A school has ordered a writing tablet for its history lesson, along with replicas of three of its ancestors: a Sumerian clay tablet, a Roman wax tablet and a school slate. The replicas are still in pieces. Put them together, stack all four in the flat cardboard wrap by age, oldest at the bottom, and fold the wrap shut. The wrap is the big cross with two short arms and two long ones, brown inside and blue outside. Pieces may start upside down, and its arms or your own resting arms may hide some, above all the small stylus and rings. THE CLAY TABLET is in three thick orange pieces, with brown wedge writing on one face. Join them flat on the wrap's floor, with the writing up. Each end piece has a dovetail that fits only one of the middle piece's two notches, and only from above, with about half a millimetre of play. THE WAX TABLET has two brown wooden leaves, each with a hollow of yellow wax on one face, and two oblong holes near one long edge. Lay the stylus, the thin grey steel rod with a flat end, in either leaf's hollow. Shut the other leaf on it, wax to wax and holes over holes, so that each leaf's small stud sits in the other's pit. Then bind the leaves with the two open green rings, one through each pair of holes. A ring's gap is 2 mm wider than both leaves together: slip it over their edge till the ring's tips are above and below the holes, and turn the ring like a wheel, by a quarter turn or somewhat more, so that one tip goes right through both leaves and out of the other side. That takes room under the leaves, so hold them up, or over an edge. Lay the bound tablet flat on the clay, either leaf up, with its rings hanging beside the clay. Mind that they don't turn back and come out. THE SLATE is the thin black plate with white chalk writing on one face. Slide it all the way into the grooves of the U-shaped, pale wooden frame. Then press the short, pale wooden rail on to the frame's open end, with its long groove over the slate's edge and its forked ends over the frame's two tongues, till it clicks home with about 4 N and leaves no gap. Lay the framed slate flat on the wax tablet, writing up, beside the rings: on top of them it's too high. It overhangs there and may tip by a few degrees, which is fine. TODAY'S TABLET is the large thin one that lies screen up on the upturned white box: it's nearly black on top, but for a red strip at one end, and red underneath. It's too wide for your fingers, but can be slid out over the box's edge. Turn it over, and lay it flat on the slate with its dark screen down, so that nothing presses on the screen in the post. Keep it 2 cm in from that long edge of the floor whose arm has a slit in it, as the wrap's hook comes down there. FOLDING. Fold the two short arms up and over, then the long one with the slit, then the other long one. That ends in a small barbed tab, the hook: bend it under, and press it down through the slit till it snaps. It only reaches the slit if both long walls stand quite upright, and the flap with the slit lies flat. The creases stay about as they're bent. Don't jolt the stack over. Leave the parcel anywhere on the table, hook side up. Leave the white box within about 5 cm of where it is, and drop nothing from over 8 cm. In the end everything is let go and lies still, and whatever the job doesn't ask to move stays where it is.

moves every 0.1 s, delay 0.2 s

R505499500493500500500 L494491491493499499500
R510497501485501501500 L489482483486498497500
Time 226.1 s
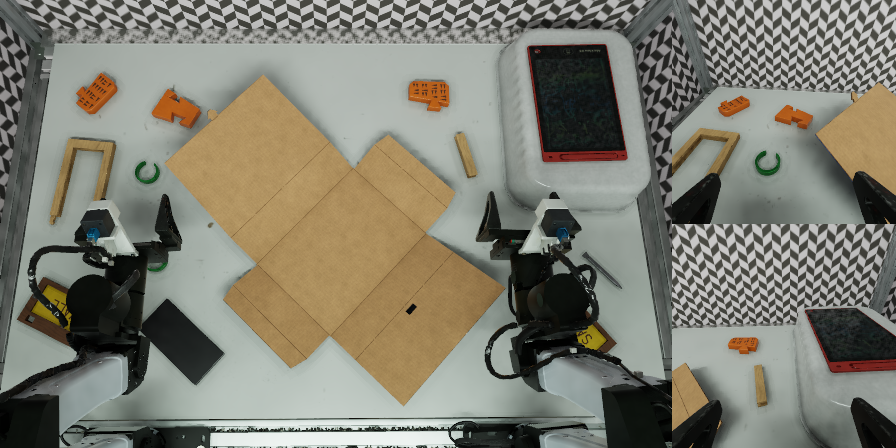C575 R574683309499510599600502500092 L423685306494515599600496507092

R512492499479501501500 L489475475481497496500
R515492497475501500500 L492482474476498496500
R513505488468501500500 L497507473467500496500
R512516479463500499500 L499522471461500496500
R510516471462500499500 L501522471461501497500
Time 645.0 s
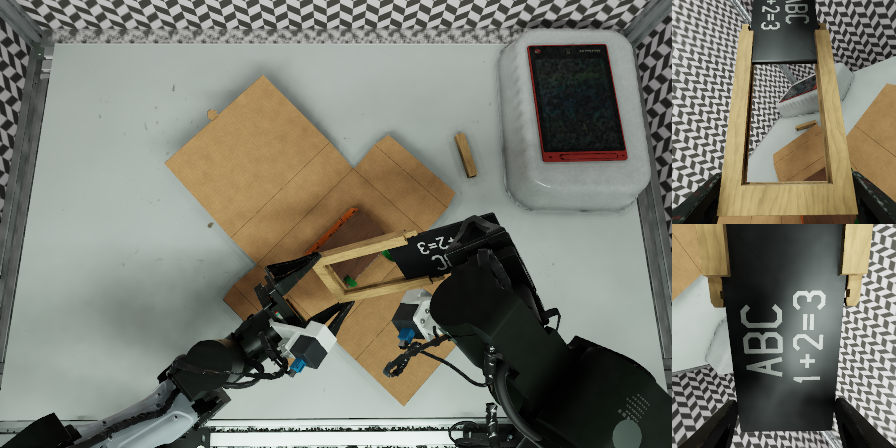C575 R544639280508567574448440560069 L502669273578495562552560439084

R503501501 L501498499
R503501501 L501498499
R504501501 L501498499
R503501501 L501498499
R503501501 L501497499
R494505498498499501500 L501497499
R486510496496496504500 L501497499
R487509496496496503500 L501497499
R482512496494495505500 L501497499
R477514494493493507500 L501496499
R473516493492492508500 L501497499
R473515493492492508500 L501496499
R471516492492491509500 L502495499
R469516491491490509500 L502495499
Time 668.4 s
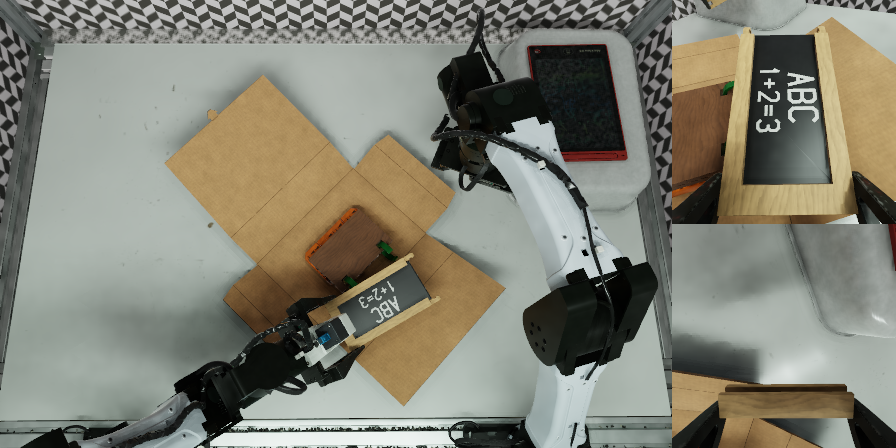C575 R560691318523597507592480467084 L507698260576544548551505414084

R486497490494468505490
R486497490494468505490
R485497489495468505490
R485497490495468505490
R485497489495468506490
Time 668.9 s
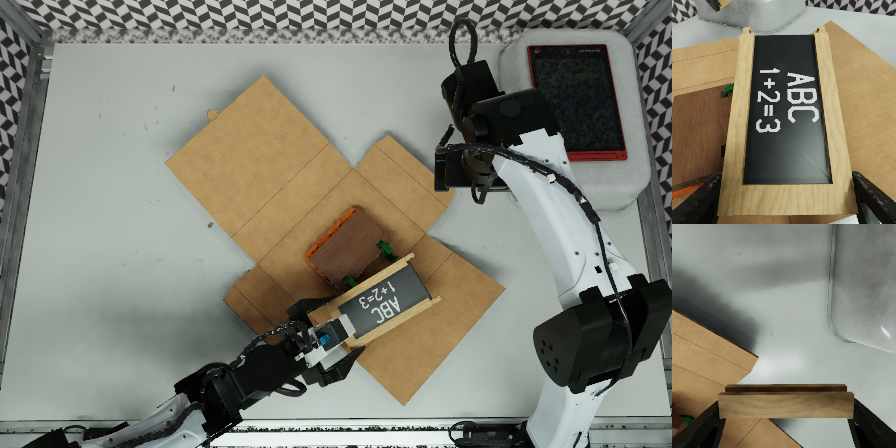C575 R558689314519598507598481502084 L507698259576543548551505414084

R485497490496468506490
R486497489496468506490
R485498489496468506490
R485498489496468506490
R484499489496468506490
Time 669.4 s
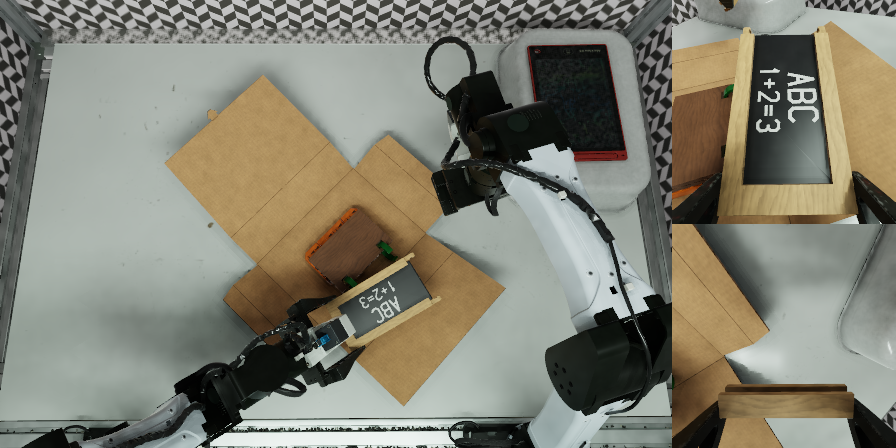C575 R557687309515599507592484536084 L507698259576543548551505414084

R484499488497468506490
R485499488497467506490
R485499488497467506490
R485498489497467506490
R485499488498468506490
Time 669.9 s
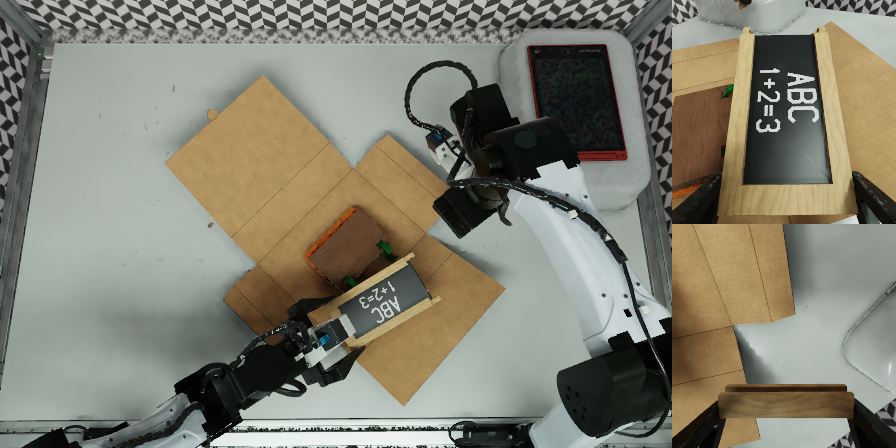C575 R556686304511599507574487566084 L507698259576543548551505414084

R485500487498468506490
R485500486498467507490
R484500487498467507490
R484501487498467507490
R484501487498467506490
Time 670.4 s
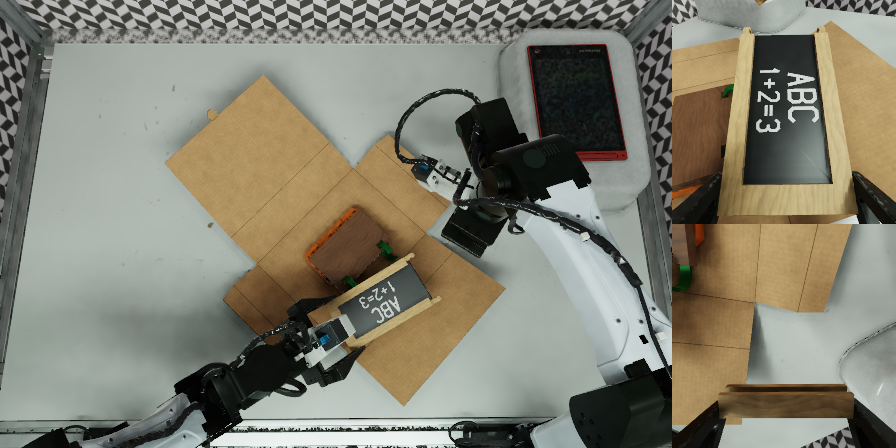C575 R555684298506600508547490588084 L507698259576543548551505414084

R485501486498467506490
R485501486499467507490
R485501485499467507490
R485501486499467507490
R485502486499467507490
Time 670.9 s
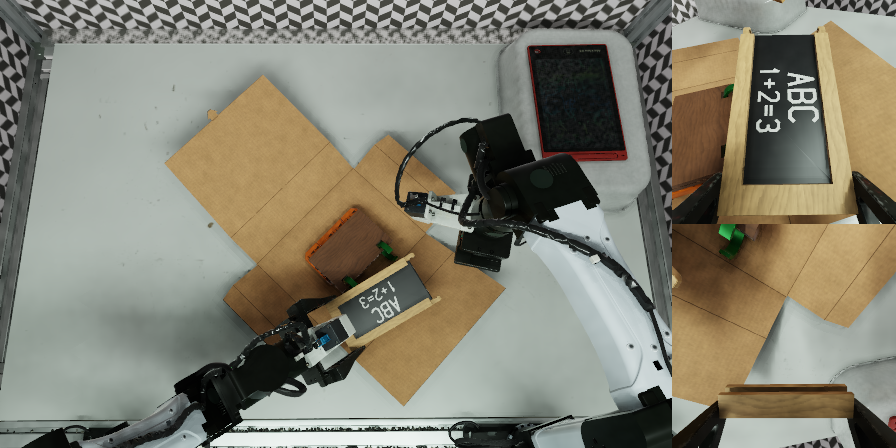C575 R554684293502600508513492599084 L507698259576543548551505414084

R484503485499467507490
R484503484499467507490
R480504484499469507490
R478505485499471506490
R477506487498476506490
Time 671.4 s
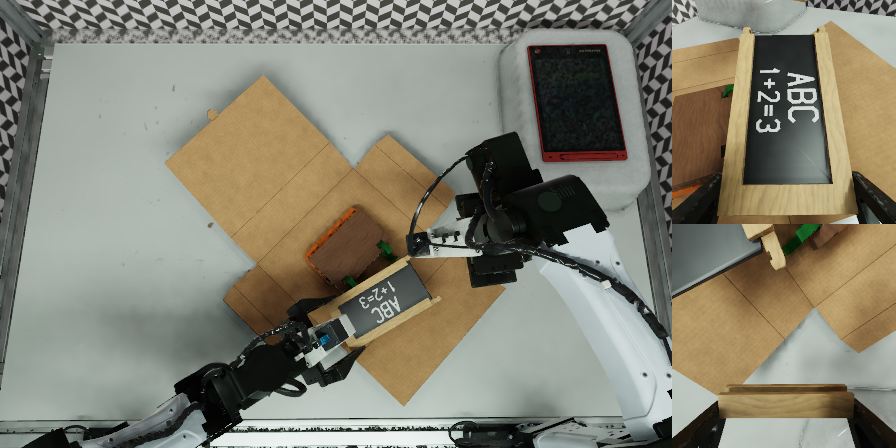C575 R553684287497600508479492597084 L507698259576543548551505414084

R478506490497481506490
R480505492497487505490
R481505492497490505490
R481506492496492505490
R482506492496493504490
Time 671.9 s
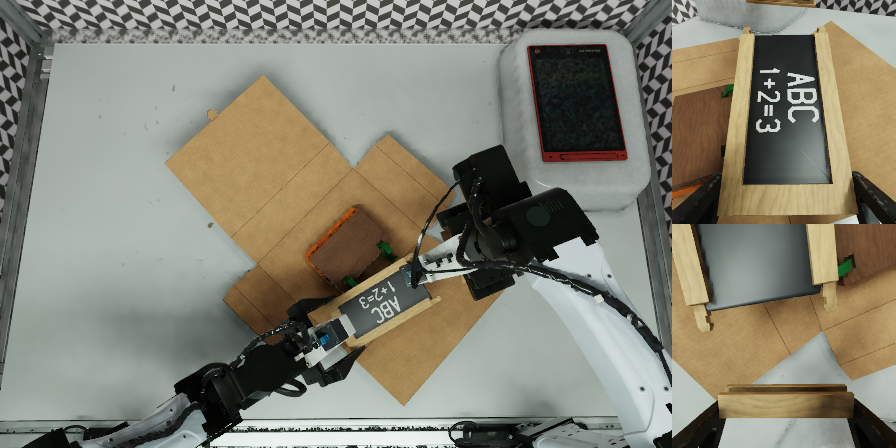C575 R548685284495600507460492591084 L507698259576543548551505414084

R482506493496493504490
R485506494496494504490
R488506495496496504490
R490506496496497504490
R490506496496497504490
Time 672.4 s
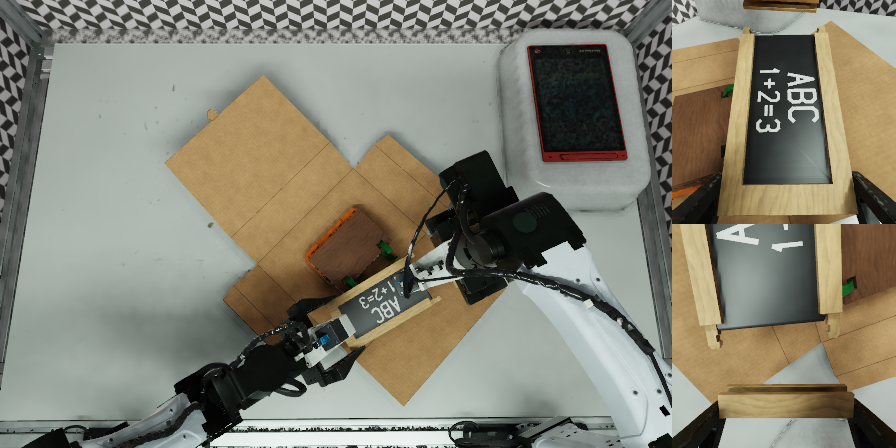C575 R546685283495600506455492589084 L507698259576543548551505414084

R490506496496497504490
R490506496496497504490
R491506496496498504490
R494506497496498503490
R497505498497499501490
R498504499
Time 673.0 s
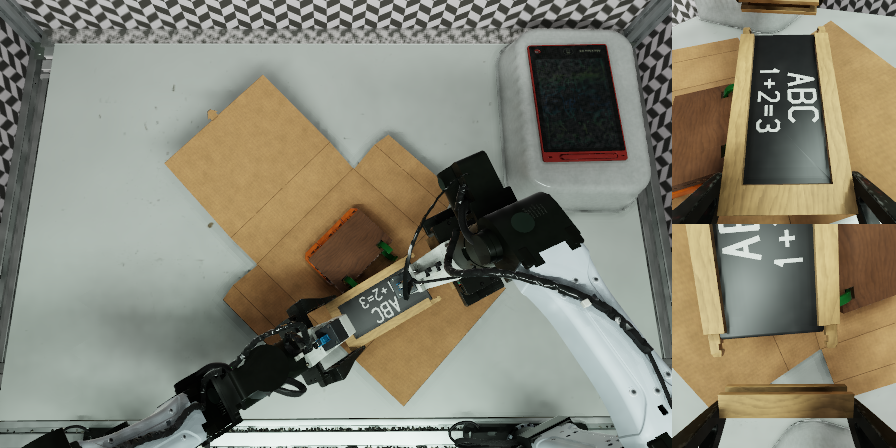C575 R544686282492600504454492588084 L507698259576543548551505414084

R499503499
R499503499
R499503499
R499503499
R499503499
R499503500
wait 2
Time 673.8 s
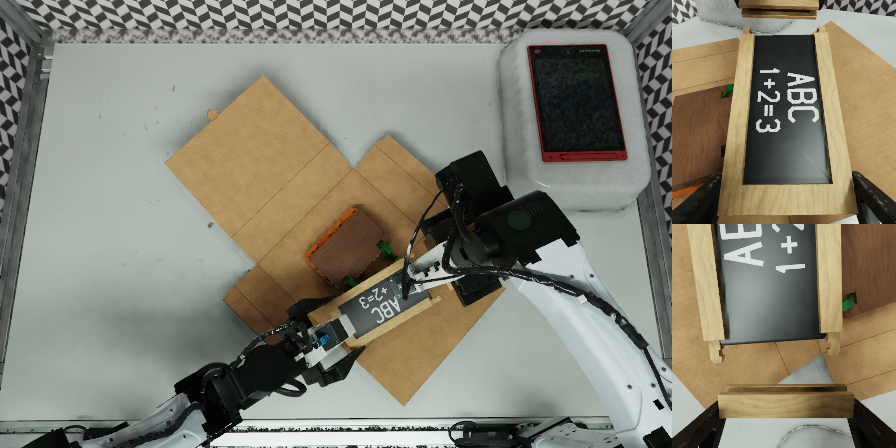C575 R543687282492600503453494588084 L507698259576543548551505414084

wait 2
R499500499
R498500497500499500490
R497501496
R497502495499498500490
R497501496
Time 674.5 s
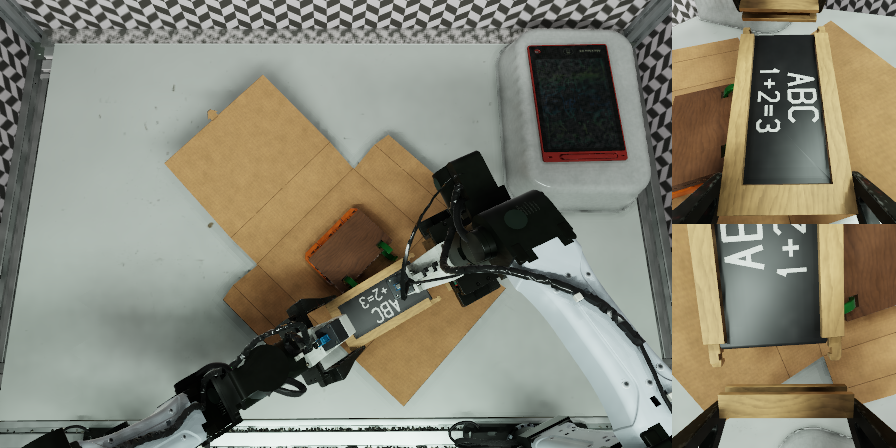C575 R543687281492600502452494588084 L507698259576543548551505414084

R497501496
R497501495499498499490
R497502495
R498501497
R500501498
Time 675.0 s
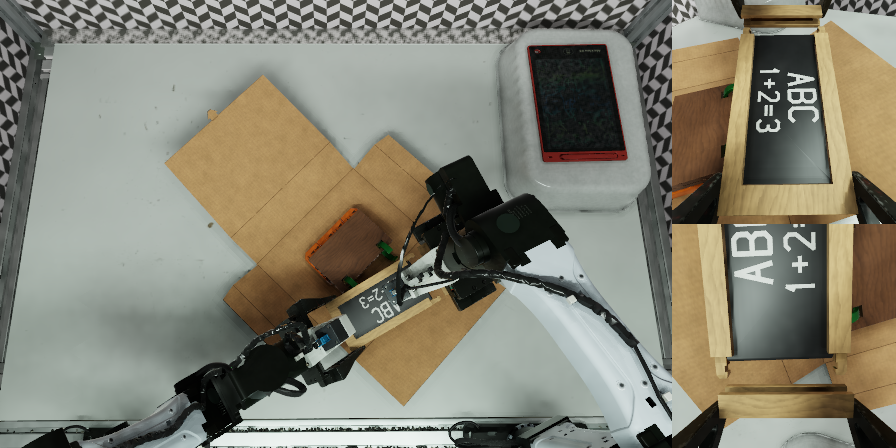C575 R541688280492600501450495587084 L507698259576543548551505414084

R502501498
R502501498
R502501498
R502500499
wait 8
R500501498
R499501498500499500490
R497502498500498500490
R495502497
R494502497500497500490
R494502498
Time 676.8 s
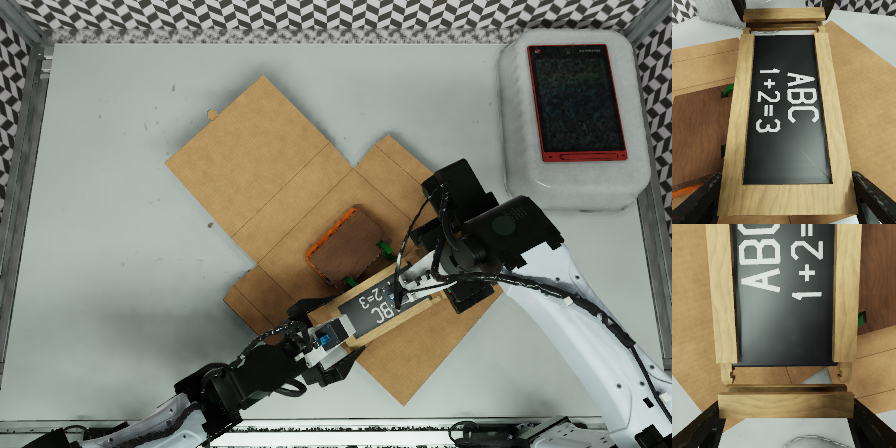C575 R540688279492600500449496586084 L507698259576543548551505414084

R494502499500497500490
R493502498
R492502498499497500490
R492502498499497500490
R492501498499497501490
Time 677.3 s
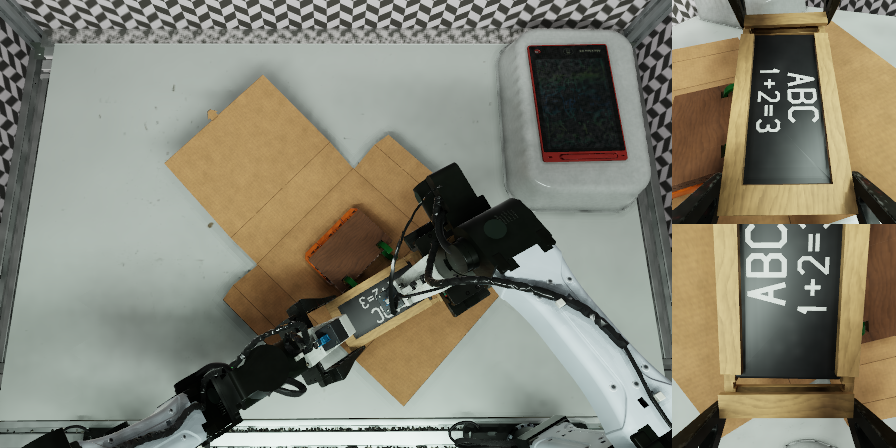C575 R539689278493600499447497585084 L507698259576543548551505414084

R492500498 L501498501
R493498499 L501497501
R493498499 L501497501
R492498499 L501497501
R493498499 L501497501
R492498499 L501497501
R493498499 L501497501
R493498499 L501497501
R492498499 L501497501
R493498499 L501497501
R493498499 L501497501
R493498499 L501497501
R496497501500500502490 L501497501
R500496502501501503490 L501498501
R503495504501503503490 L501497501
R506494505501504503490 L501497501
R507493506502504503490 L501497501
R510492507502505503490 L501498501
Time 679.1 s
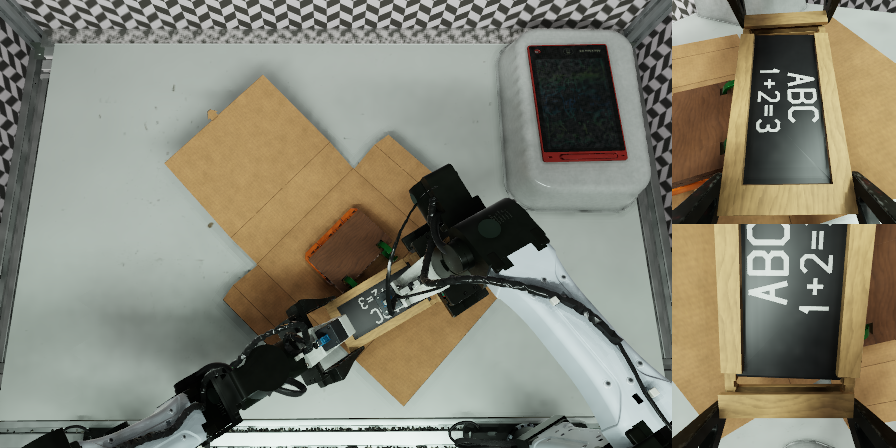C575 R539690278494600498447498585084 L507699259576544548551505414084

R512492508503505502490 L501497501
R512491508504505502490 L501498501
R511490507504505502490 L501498501
R511489507504505502490 L501498501
R508490506504504502490 L501498501
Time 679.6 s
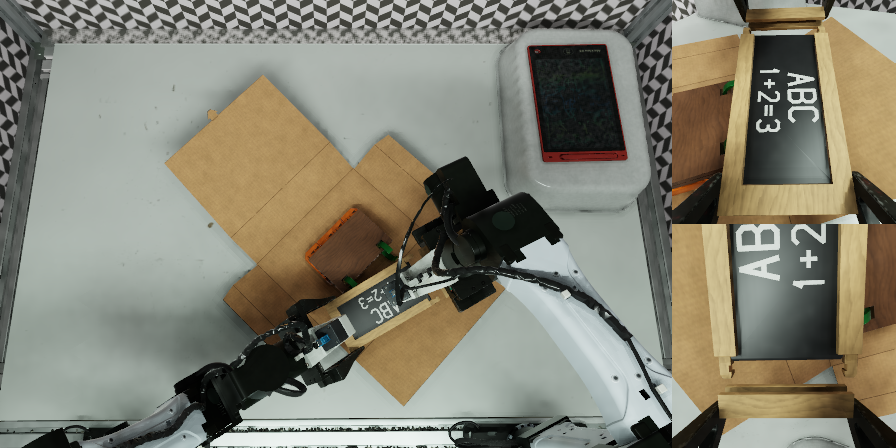C575 R543689280493600499452498588084 L507698259576544548551505414084

R506491504503503502490 L501498501
R503492503503502502490 L501498501
R503492503503501502490 L501498501
R502492503503501502490
R502492502503501502490
R502492502503501502490
R502492502503501502490
R501492502503501502490
R500492502503501501490
R499493501
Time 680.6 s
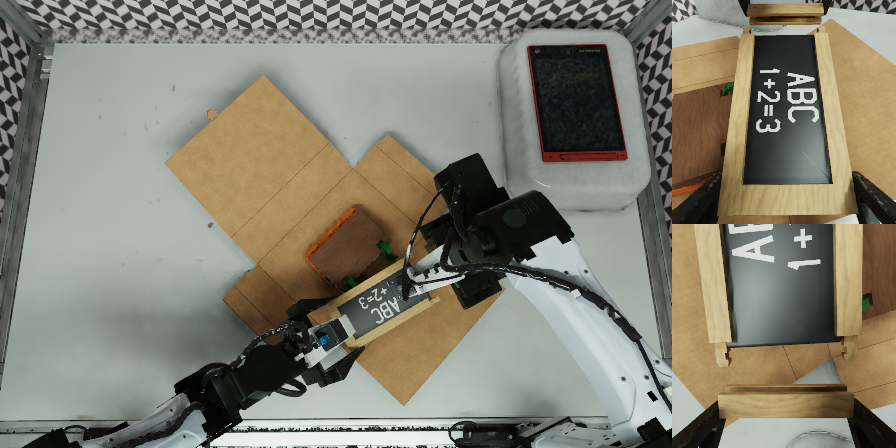C575 R544688281493600500454497589084 L507698259576544548551505414084

R497495500502499501490
R496496499
R496497499501499501490
R494497499501498500490
R493498498
R493498498501497500490
R494499498
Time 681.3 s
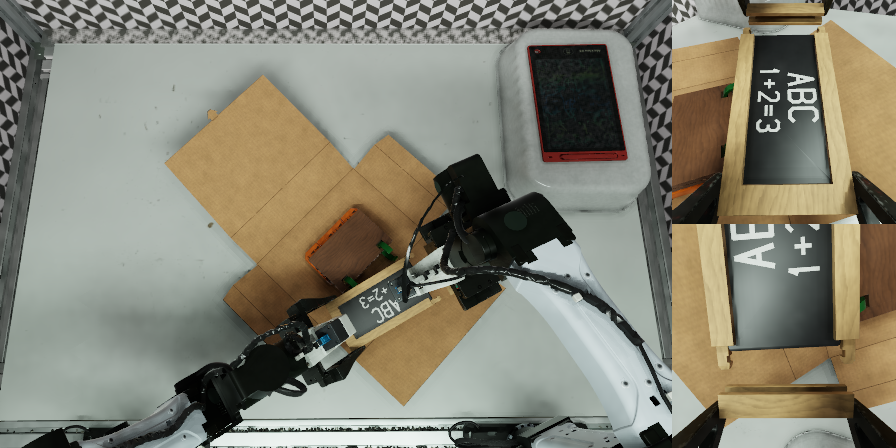C575 R543688280492600500452496588084 L507698259576543548551505414084

R496499499
R497499500
R498499501
R499499501
R499499501
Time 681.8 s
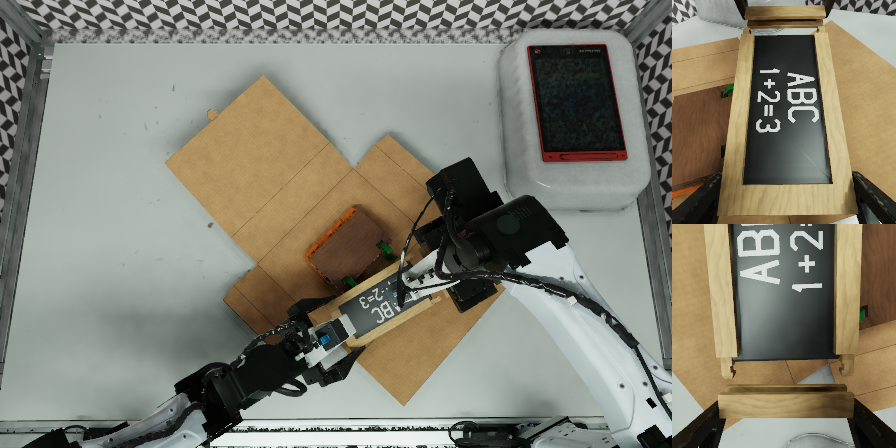C575 R542688279492600500450496587084 L507698259576543548551505414084

R498499501
R499499501
R498499501
R499499501
R499499501
R498499501
R499499501
R499499501
R499499501
R498499501
R499499501
R499499501
R499499501
R499499501
R499499501
hold
hold
hold
hold
R499499501501499500490
R498499500
R497500500500498500490
R497500500
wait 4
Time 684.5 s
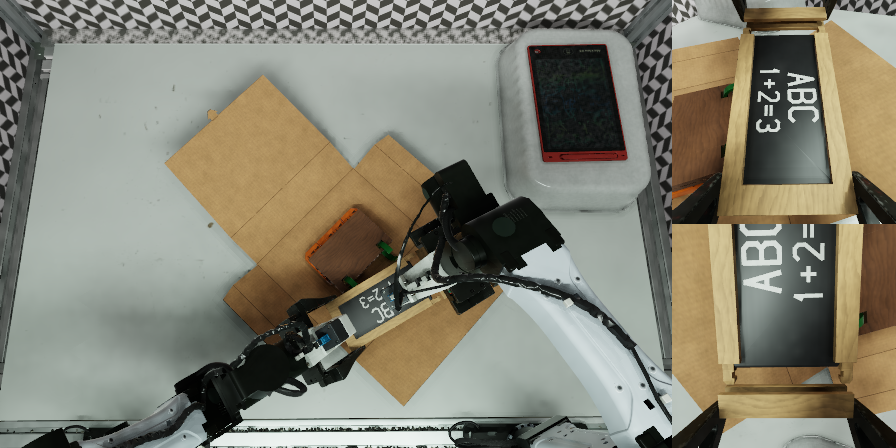C575 R541688279492600500449496586084 L507698259576543548551505414084

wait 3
R499500501500499500490
R498501501
R497502500500497500490
R496503499499497500490
R495503498499497500490
R495503498
R494504498499497499490
R493504497498497500490
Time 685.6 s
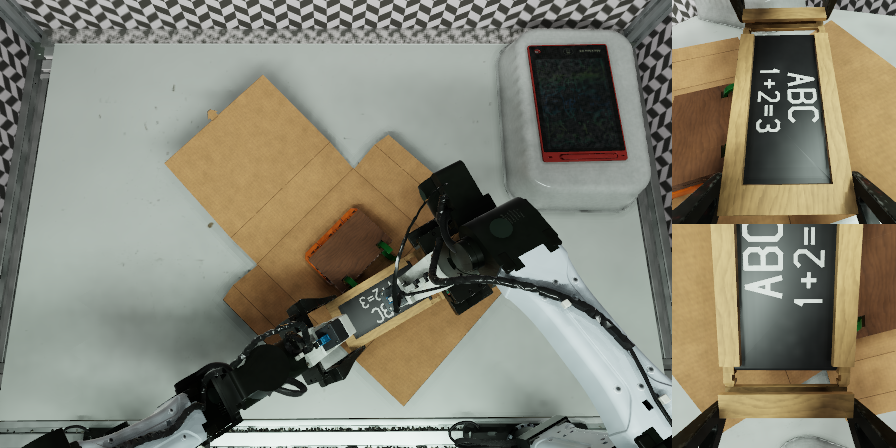C575 R540688279493600500448496585084 L507698259576543548551505414084

R491504496498496500490
R491505494497496501490
R491504494497497502490
R491504494497497502490
R491503494497497503490
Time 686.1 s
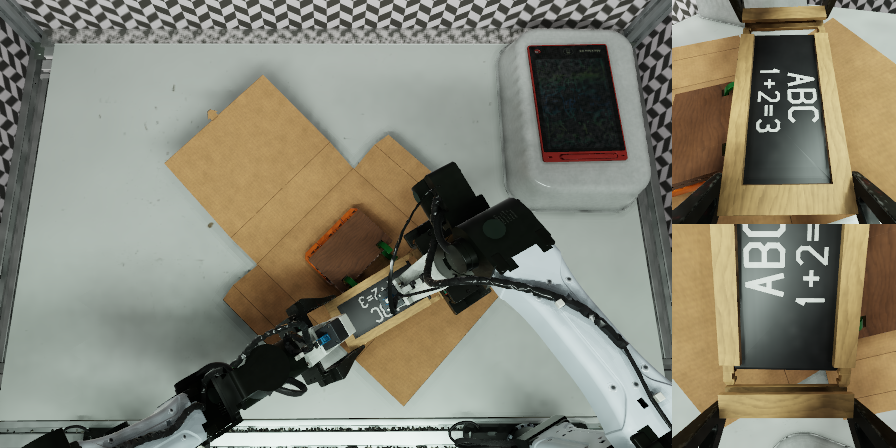C575 R540688279495600502446496584084 L507698260576544548552505415084

R491503494497497503490
R491503494496498503490
R491503494496498503490
R491503494496498503490
R491503494496498503490
R491503493496498503490
R492503493497498503490
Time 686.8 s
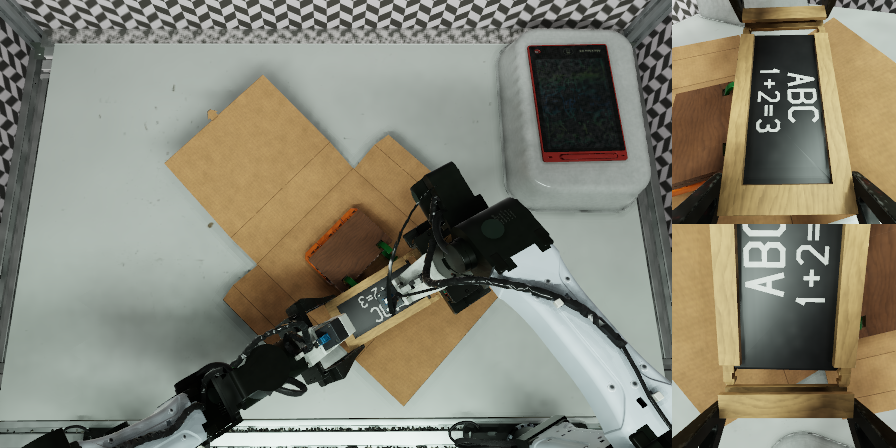C575 R540688279496600502446496584084 L507698260575544549552505415084

R492503493497498503490 L501498499
R492503493497498503490
R492503493497498503490
R496502495497499503490
R500501497497501503490
R503500498498502504490
R505499500498503504490
R508498501499504503490
R511497502500505502490
R515496505501506501490 L499502500
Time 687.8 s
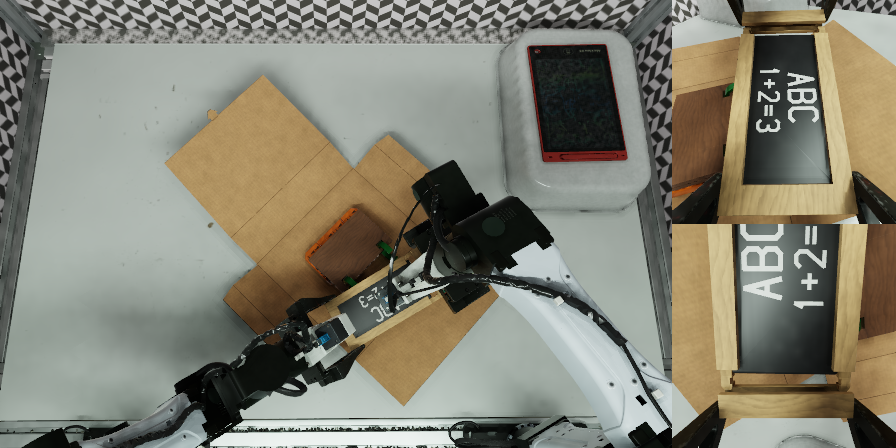C575 R539688279493600500446496584084 L507698260576543548552505414084

R518496506502507500490 L499502500
R520495507502507499490 L499502500
R520494506503507499490 L498503500
R517494504503505499490 L498504500
R513495503503504499490 L497506500
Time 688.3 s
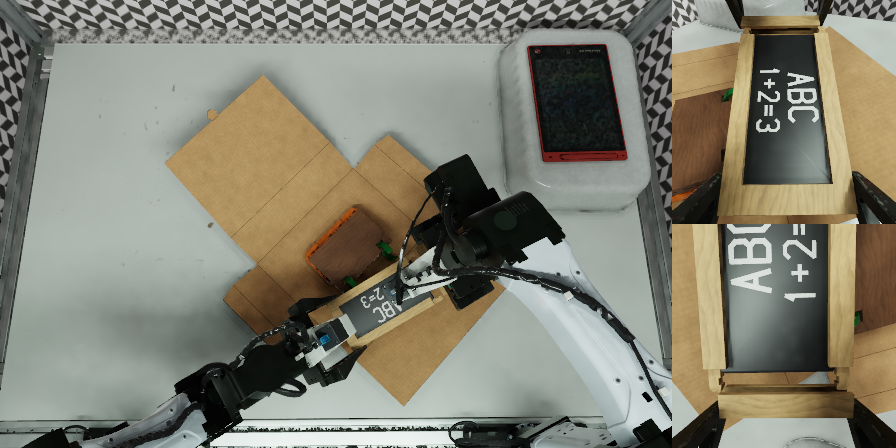C575 R541688281491600500451496587084 L508697260577541548551504414084

R511496502502503499490 L497506500
R511497501502503499490 L497506500
R511498501502503499490 L497507500499499503490
R511498501502503498490 L497507500499499503490
R511498501502503498490 L497507500499499503490
R511498501501503498490 L497507500499499503490
R510498501501503498490 L497507500499499503490
R509497500502504499490 L497507500499499503490
R507498499501503498490 L497507500499499503490
R505499499 L497507500499499503490
R504499498501501498490 L497506500499499503490
R504499498 L497506499
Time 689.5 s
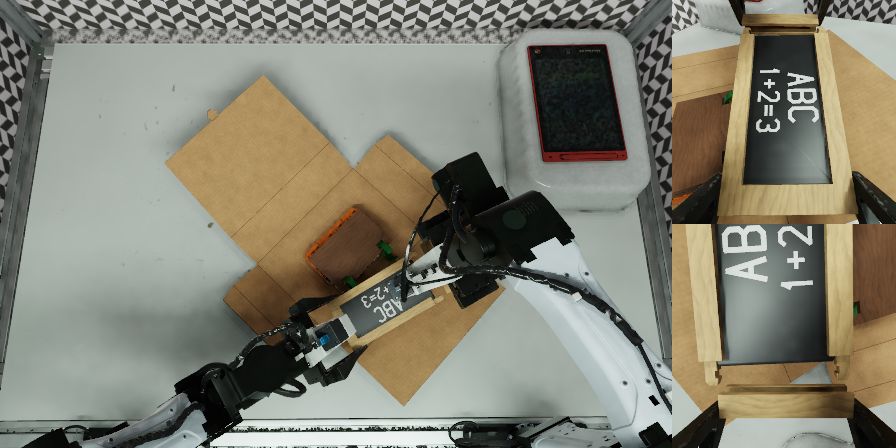C575 R542687281490600501452495588084 L508697260577541548551505414084

R503500497501500498490 L498504500
R503501497 L499502500
R503501497500500498490 L499502500
R503502497
R504502498
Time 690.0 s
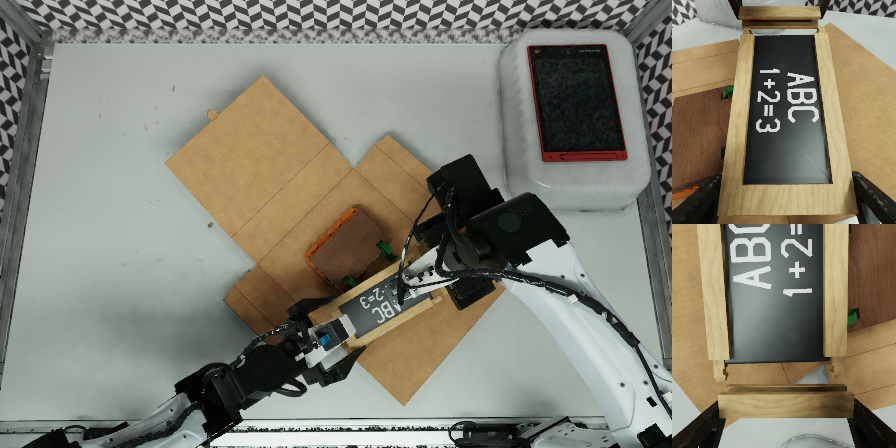C575 R540687280490600500450495586084 L508698259576543548551505414084

R505501499
R506501499
R507501500
R507502500500502498490
R507502500500502498490
R507501500500502498490
R507501500500502498490
R507502500500502498490
R507501500500502498490
R507502500500502498490
R507501500500502498490
R507501500500502498490
R507501500500502498490
R507502500500502498490
R507501500500502498490
R507501500
R507501500
R507501500
R507502500
R506502499
R505501499
R505501499
R505500500
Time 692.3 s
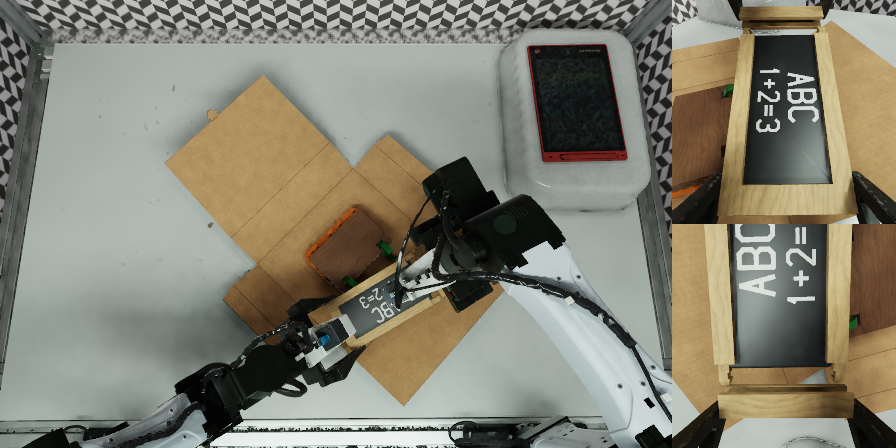C575 R540688279490600500449495586084 L507698259576543548551505414084

R505501500
R505500500
R505500500
R505501500
R505501500
R505500500
R505500500
R505500500
R505500500
R505501500
R504501499
R502501499500500499490
R501501499499499500490
R500502499
R499502499
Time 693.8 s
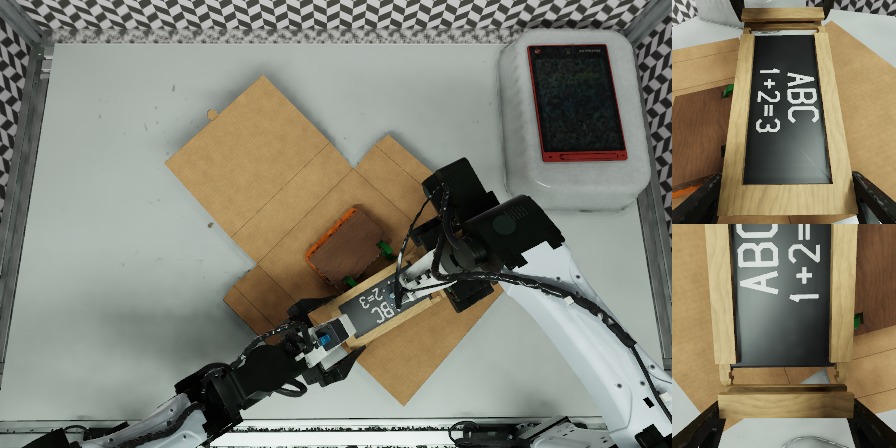C575 R540688279491600500449496586084 L507698259576543548551505414084

R499501499
R500501499
R500501499
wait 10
R500501499500499500490
R500501499
R498502499500498500490
R496501499500498500490
R495501499500497500490
R495502499
R493502498499497499490
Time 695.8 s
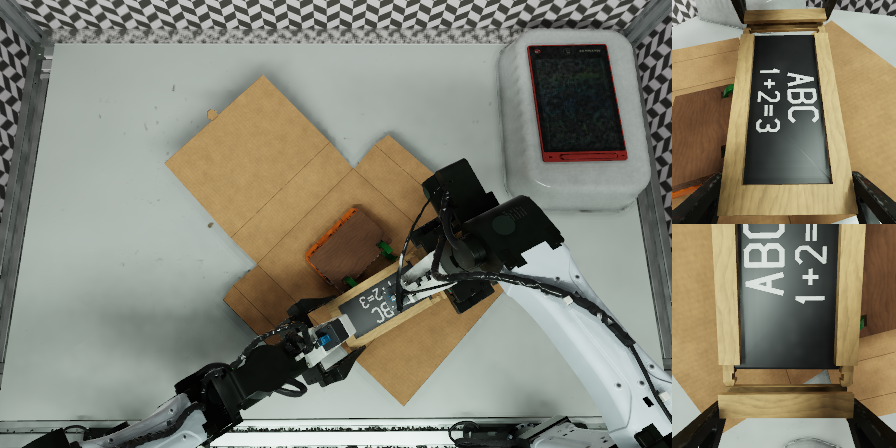C575 R540688279491600499448496585084 L507698259576543548551505414084

R492502498
R492502498499497500490
R493500498
R494499499
R494499499
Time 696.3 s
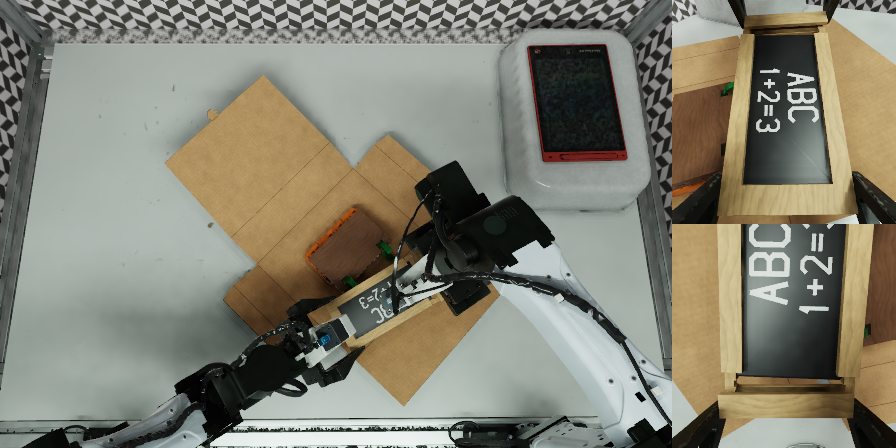C575 R539689278492600497446498584084 L507698259576544548551505414084

R494499499
R494499499
R494499499
R494499499
R494499499 L501498500
R495498500 L501498501
R495498500 L501498501
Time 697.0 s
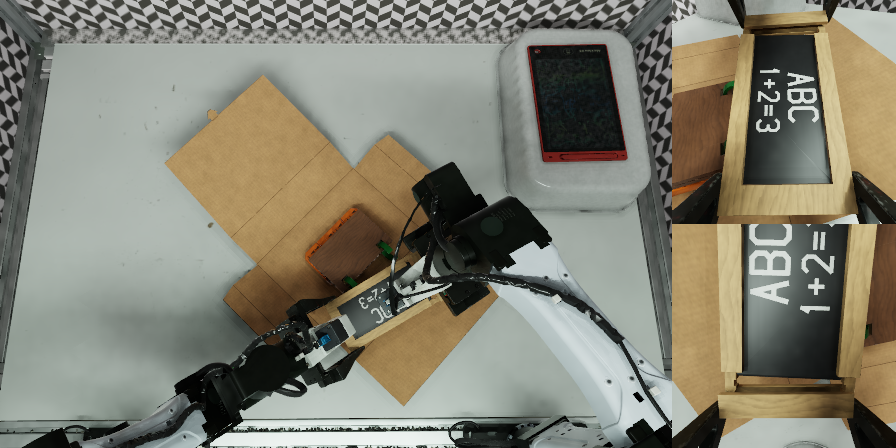C575 R539690278494600498445498584084 L507698259576544548551505414084

R495498500 L501498501
R495498500 L501497501
R495498500 L501497501
R496498500 L501497501
R496498499 L501497501
R496498499 L501497501
R496498499 L501497501
R496498499 L501497501
R496498499 L501498501
R496498499 L501497501
R497498499 L501498500
R497499499 L501498500
R497499498 L501498500
R497499498 L501498500
R497499498 L501498500
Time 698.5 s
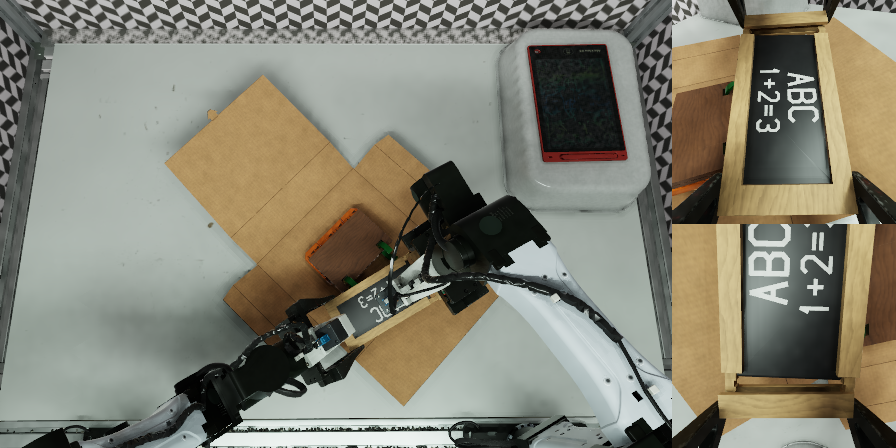C575 R539689278494600499445498584084 L507698260575544549552505415084

R496498498502503500490 L501498500
R496496498504506498490 L501498500
R496496498504506498490 L501498500
R496496498503506500490 L502498500
R498499499501505502490 L502498500
R499501500501505503490 L502498500
R500501500501505503490 L502498500
R499501500501505503490 L502498500
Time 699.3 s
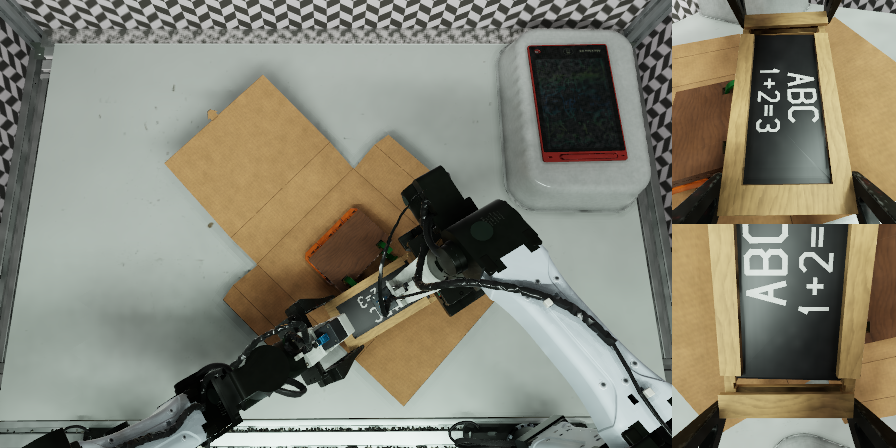C575 R538690278498600501446498584084 L507699260575544549552505415084

R500501499501505503490 L502498500
R499500498501505503490 L502498500
R498498498501504503490 L502498500
R498498498500504503490 L502498500
R498498498500504503490 L502498500
R498498498501504503490 L502498500
R498498498500504503490 L502498500
R498498498500504503490 L502498500
R498498498500504503490 L502498500
R498498498500504503490 L502498500
R498498498500504503490 L502498500
R498498498500504503490 L502498500
R498499498500504502490 L502498500
R498500498500504502490 L502499499
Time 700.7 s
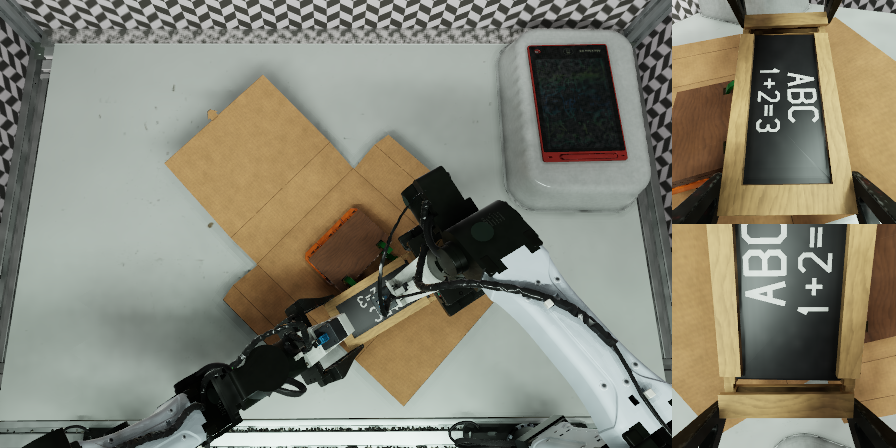C575 R538689279497600502447497585084 L507698260575544549552505415084

R498500498500503502490 L502499499
R498500498500503502490
R498501498500502502490
R498501498
R498501498
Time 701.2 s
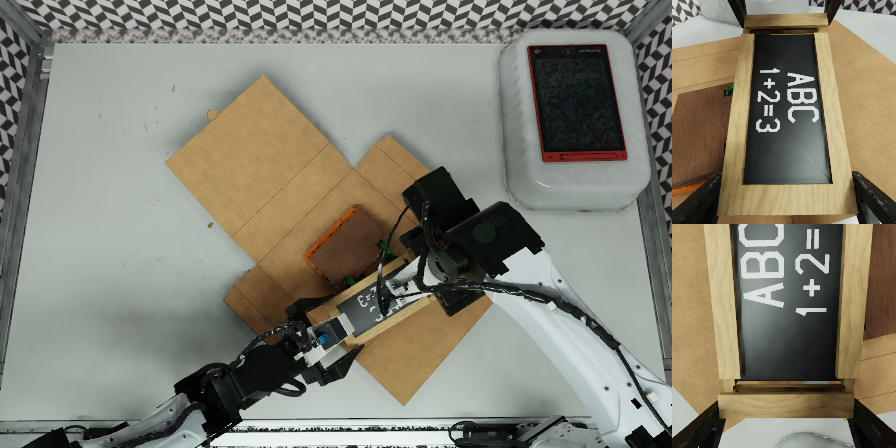C575 R538689278497600502448496585084 L507698260576543549552505415084

R498501498
R497501499
R496501500
R495501500
R494501500
R493502499
R492502499
R492502498
R491502498
R491502498
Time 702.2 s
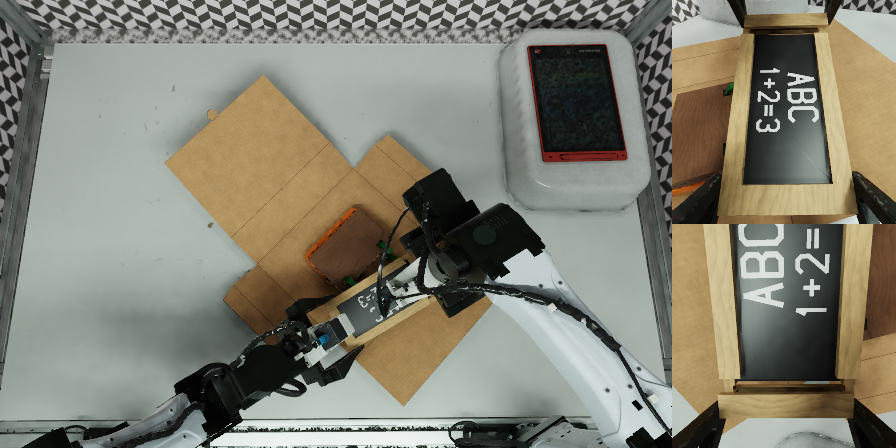C575 R538689278497600503448496585084 L507698260576544549552505415084

R491502498
R491502498499501503490
R491502498499501503490
R491502498499501503490
R491502498498501503490
R491502498499501503490
R491502498499501503490
R491502498499501503490
R491502498499501503490
R491502498499501503490
R491502498498501503490
R491502498499501503490
R493501501499500502490
R496501503500500500490
R496500503
R495500503
R495500504
R494500504
R493500504
R492501504
R492501504
R492501504
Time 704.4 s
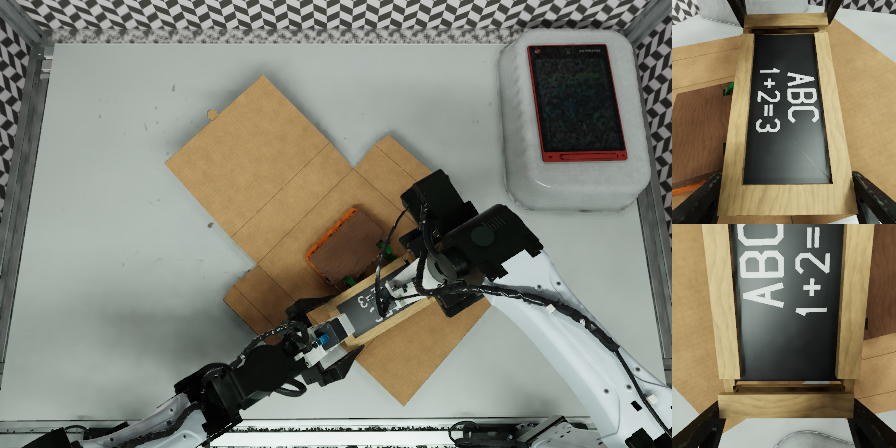C575 R538689278498600503448496586084 L507698260576544549552505415084

R491501503
R492502502
R492502500
R492502500
R493502499
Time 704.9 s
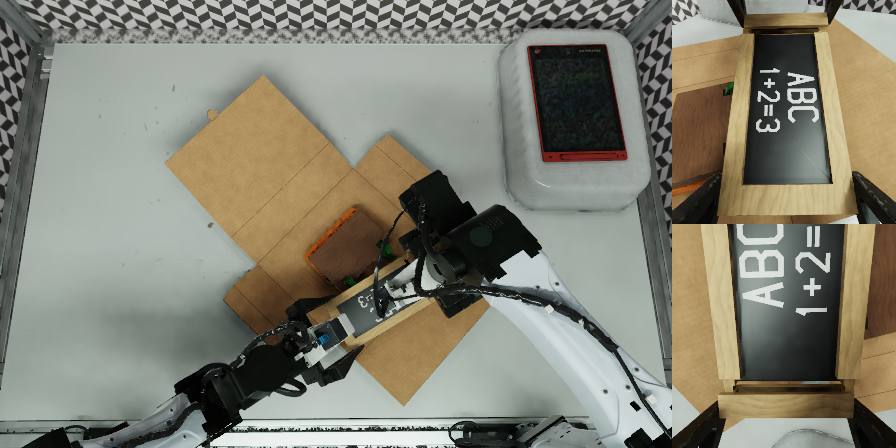C575 R538689278499600504448496586084 L507698260576544549552505415084

R493502499
R493502499
R493502499
R493502499
R493502499
R493502499
R493502499
R493502499
R493502499
R493502499
R493502499
R493502499
R493502499
R495502500
R496501501
R497501502
R498500502
R499500503499500502490
R500499504499500503490
R500499504499500503490
R500499504
R500499503
R499499503
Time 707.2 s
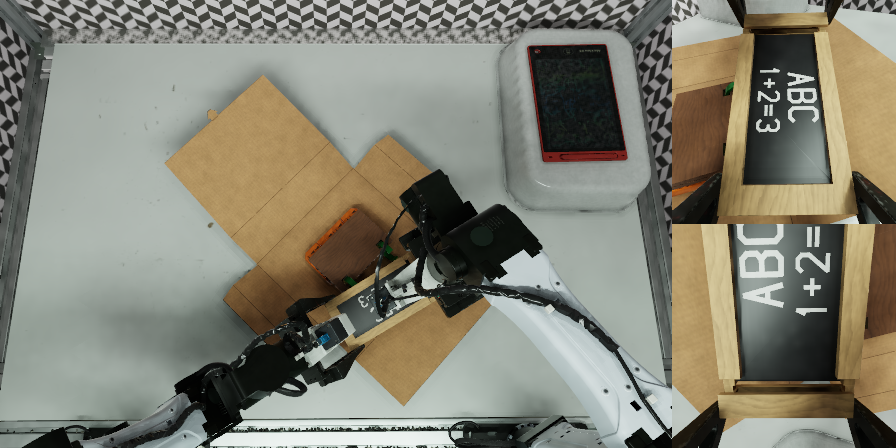C575 R539689278499600503448496585084 L507698260576544549552505415084

R499500503
R499499503
R499499503
R499499503
R499499503
R499499503
R499499503
R499500503
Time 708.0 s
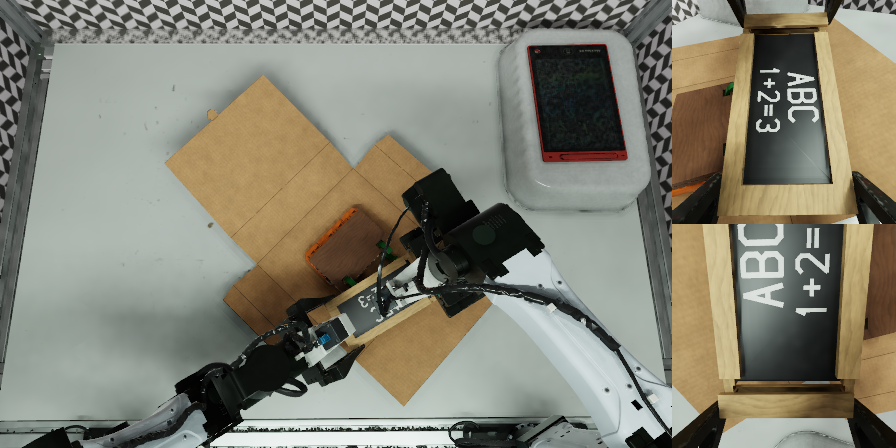C575 R539689278498600503448496585084 L507698260575544549552505415084

R499500503
R499500503
R499500503
R499500503
R499500503
R499500503
R499501503
R499501503
R499501503
R499501503
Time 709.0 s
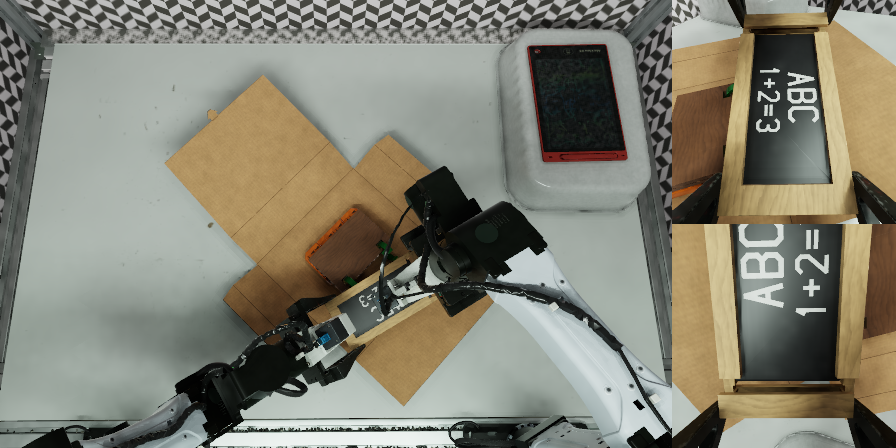C575 R539689278497600502448496585084 L507698260576543549552505415084

R499501502
R499501502
R499501502
R499501502
R499501502
R499501502
R499501502
R499501502
R501500503
R503499504
R502499503
R501499502
R501500502
R500500502
R500500502
R501500502
R501500502
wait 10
R501500501
R500500502
R500499503
R499499503
R500500503
